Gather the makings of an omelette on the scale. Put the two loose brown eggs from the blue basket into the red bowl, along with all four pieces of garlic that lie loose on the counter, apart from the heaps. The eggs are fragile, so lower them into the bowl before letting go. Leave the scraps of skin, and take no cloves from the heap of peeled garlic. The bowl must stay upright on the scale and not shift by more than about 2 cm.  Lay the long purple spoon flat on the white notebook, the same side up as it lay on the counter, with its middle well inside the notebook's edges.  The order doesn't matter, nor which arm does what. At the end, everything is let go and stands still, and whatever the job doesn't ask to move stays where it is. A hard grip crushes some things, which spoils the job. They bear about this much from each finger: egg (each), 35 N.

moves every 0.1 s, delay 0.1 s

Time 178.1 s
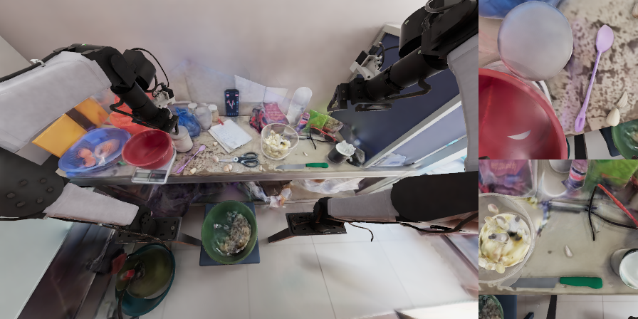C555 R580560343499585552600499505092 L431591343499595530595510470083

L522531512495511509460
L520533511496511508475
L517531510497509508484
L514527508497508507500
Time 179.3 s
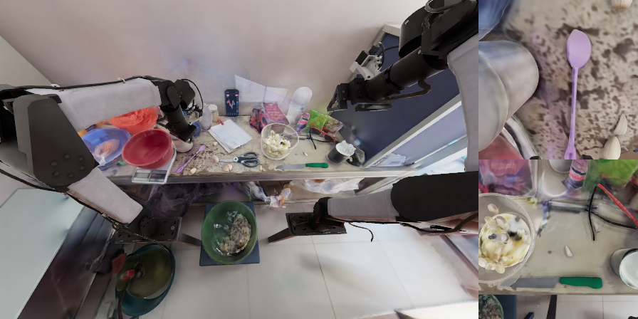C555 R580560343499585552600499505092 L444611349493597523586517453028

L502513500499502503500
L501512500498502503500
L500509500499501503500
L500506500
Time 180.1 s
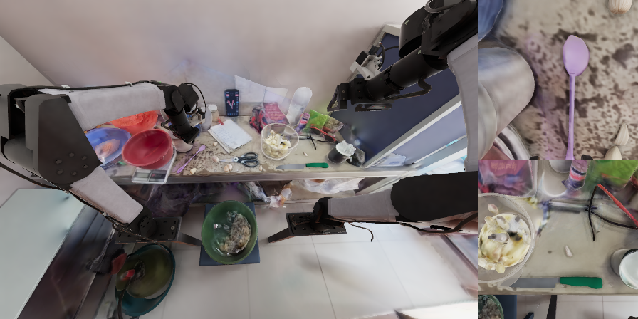C555 R580560343499585552600499505092 L445614349492597524585519451028

L499504498
L499503498
L499502498
L499501498
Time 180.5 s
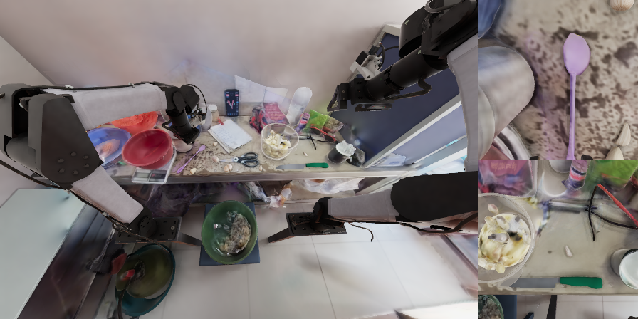C555 R580560343499585552600499505092 L445615349491597523585520451028

L499501498
L499501498
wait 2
L501514502
L502527504499499499500
L502539506
L504542510501498499500
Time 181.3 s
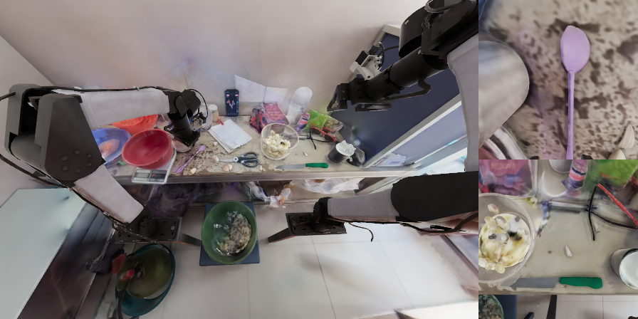C555 R580560343499585552600499505092 L445620348489597519585519450028

L505536512504498498500
L506531514506498497500
L505523513506498497500
L505518513506498497500
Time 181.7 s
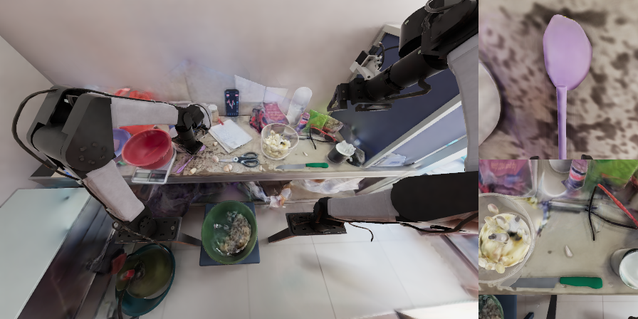C555 R580560343499585552600499505092 L444634347488598517584519450028

L505512512505498497500
L504508510505498497500
L504507509504498498500
L504510508504498498500
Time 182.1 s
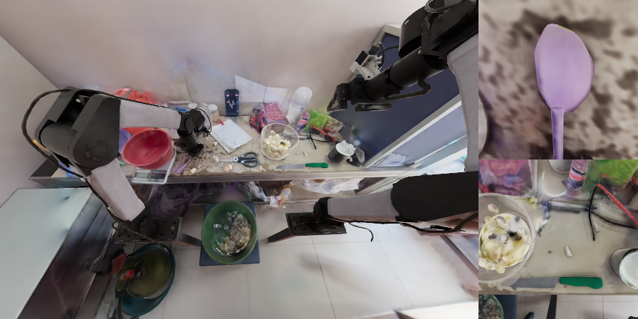C555 R580560343499585552600499505092 L445638348489598518585519450028

L504510508504498498500
L504510508504498498500
L504510508504498497500
L504510508504498497500
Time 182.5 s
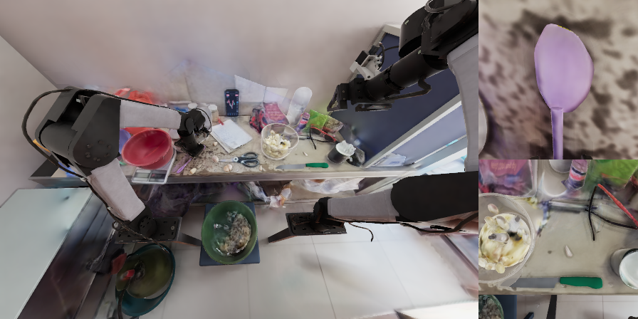C555 R580560343499585552600499505092 L445638348488598519584520450028

L504510508504498497494
L504510508503498497494
L503510509503498497487
L503510509504498497487
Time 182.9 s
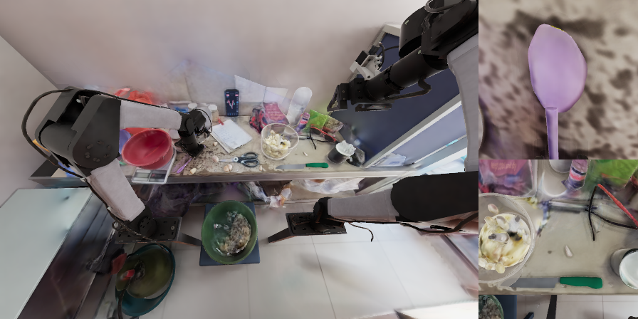C555 R580560343499585552600499505092 L446638348489598519584519449018

L502509508503498498490
L501509507502498498494
L500508506502498498500
L500508505502498499500
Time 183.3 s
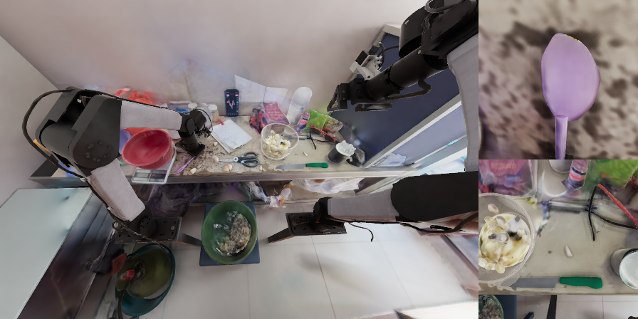C555 R580560343499585552600499505092 L446638349490597521584519449005

L500508505501498499500
L500508505
L500497504501500499504
L501486503501502499500
L508476505502508499500
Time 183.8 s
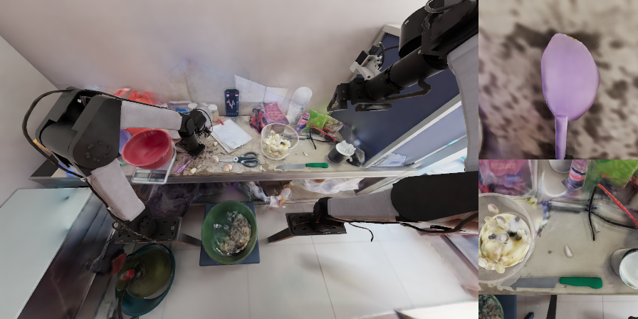C555 R580560343499585552600499505092 L446638349490597521584519449005

L516466507502514500500
L525460513503521500500
L532459516503525500500
L533465514502528500500
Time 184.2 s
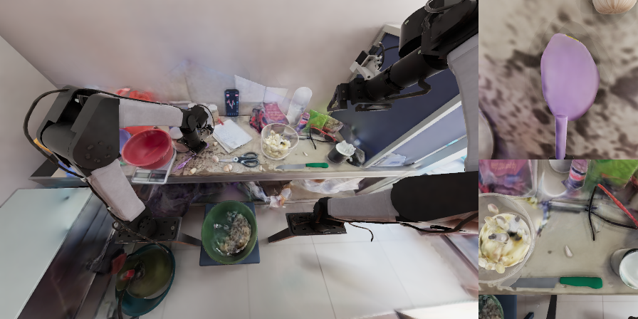C555 R580560343499585552600499505092 L450633352492597524578521441005

L531473511500528501500
L529481509499529502500
L530484509499529502500
L531484509500530501500
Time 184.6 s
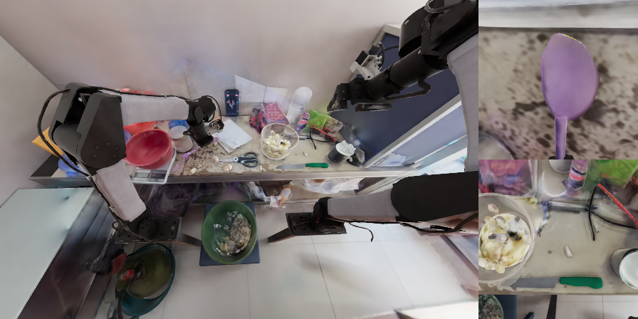C555 R580560343499585552600499505092 L459627357496596529560525424005

L532484511500530500500
L532484512500530499500
L532485513500531499500
L532486513500531499500
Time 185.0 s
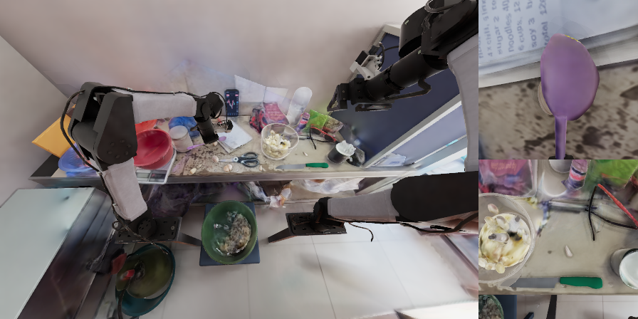C555 R580560343499585552600499505092 L468625363502595531534528410005

L532487512500531498500
L533488513500531498500
L533488513500531498500
L534489515500532498500
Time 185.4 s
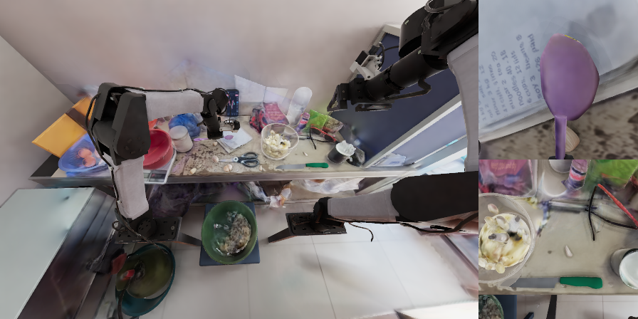C555 R580560343499585552600499505092 L475625368509595531512529405005

L534491514500532498500
L535494515500532497500
L536497515500532497500
L534502514499529497500
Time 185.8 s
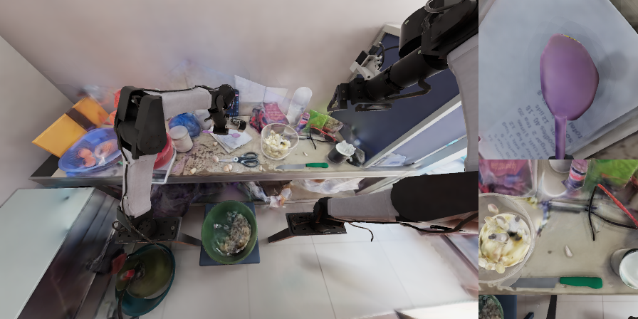C555 R580560343499585552600499505092 L483625376516594529486532406005

L530504511499525497500
L524504506498521497500
L518500501498516497500
L515498498498511497500
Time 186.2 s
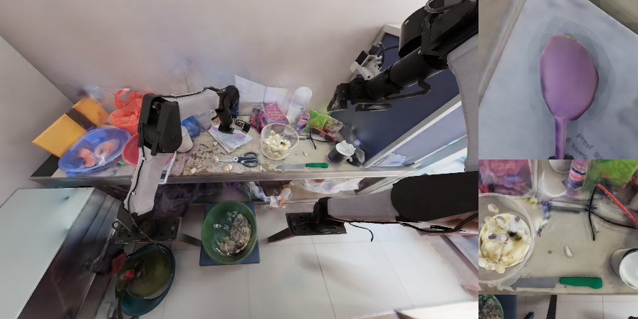C555 R580560343499585552600499505092 L490630382522594526467532411005

L512498497498508497500
L512499497498506497500
L511500497498505496500
L511500497498504496500
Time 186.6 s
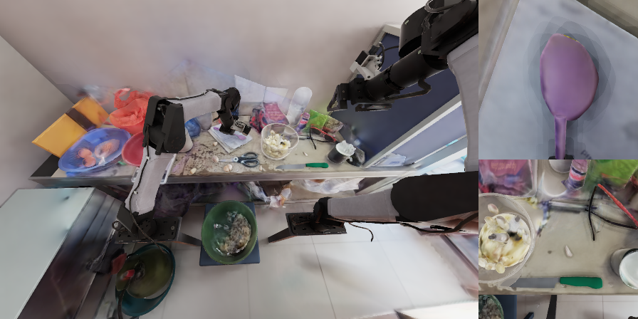C555 R580560343499585552600499505092 L491633382522594524462531413005

L512499498499504496500
L512501499499504496500
L512500499499504496500
L512500499499504496500
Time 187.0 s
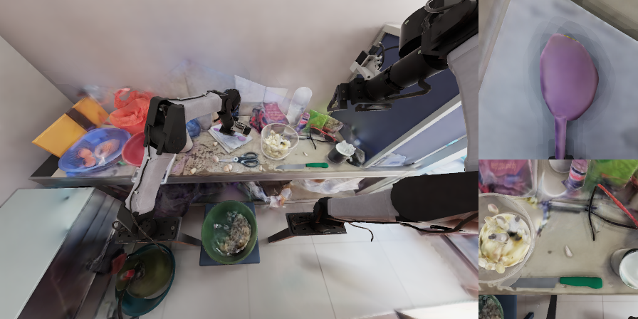C555 R580560343499585552600499505092 L491634382522595524462531413005

L512500499499504496500
L512500499499504496500
L512500499499504496500
L510500498499503496500
L508500497499502497500
L506500497499501497500
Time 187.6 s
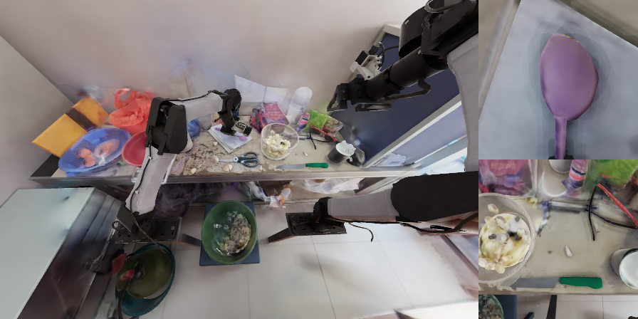C555 R580560343499585552600499505092 L492634383524594524461532414005

L504500497
L502500498
hold
L499501498
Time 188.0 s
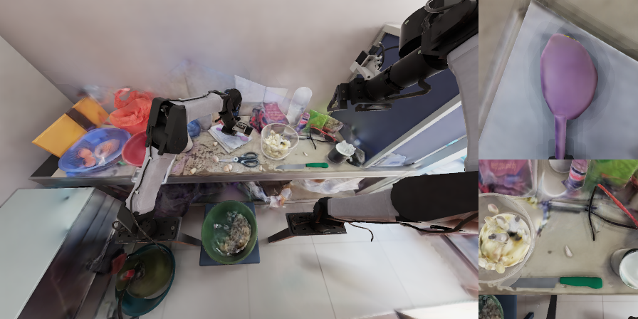C555 R580560343499585552600499505092 L494634382526594523460532414005

L498501498
L498501498
L498500498
L498500498
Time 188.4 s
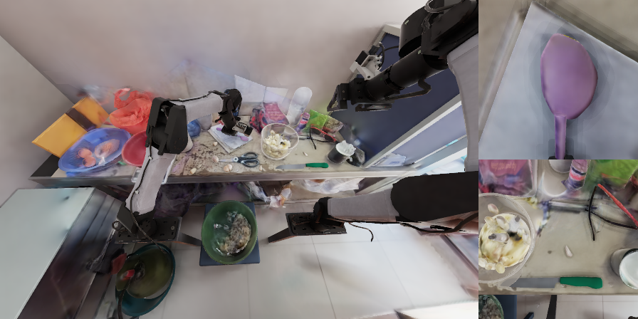C555 R580560343499585552600499505092 L494634382527594523460533414005

L498500498
L498500498
L498500498
L498500498499500501515
L498500498499500501515
L497501497498500501510
L495502494497500502500
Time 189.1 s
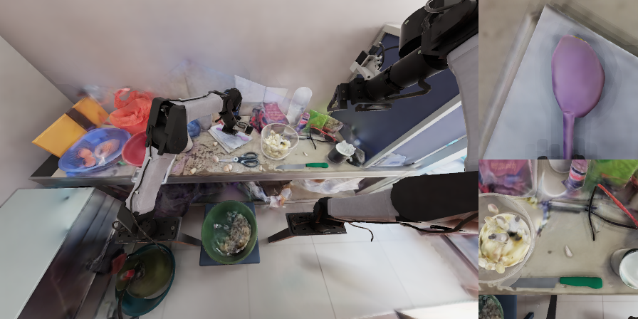C555 R580560343499585552600499505092 L495633384528593525461535415019

L495502494497500502500
L494502495497500503500
L493492493499499502531
L493481491501499500531
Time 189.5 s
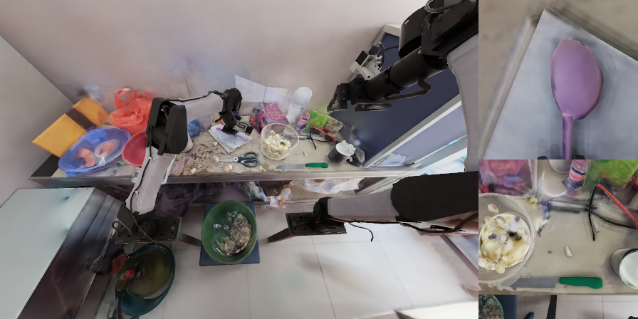C555 R580560343499585552600499505092 L496633384530592525461536415033

L493471492503499500516
L495460497506499498500
L493459496506499497500
L489458492505498497500
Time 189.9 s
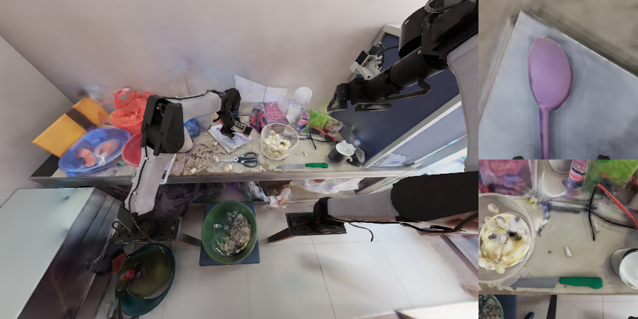C555 R580560343499585552600499505092 L493632379528594521460531414049

L483459486502497496500
L479461483500496495500
L476465479497496495500
L480468490500495495500
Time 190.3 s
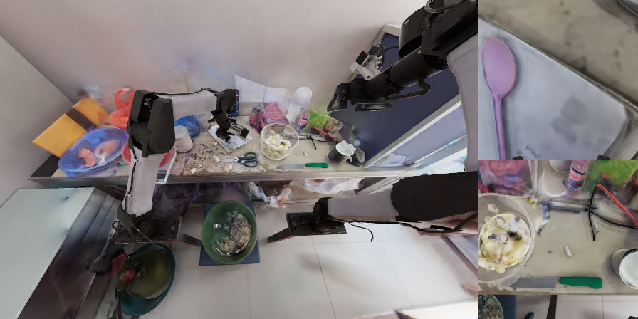C555 R580560343499585552600499505092 L488629369527595513460523411049

L479470491499494494500
L478472486497494494500
L474473479494494494500
L481472488497494495500
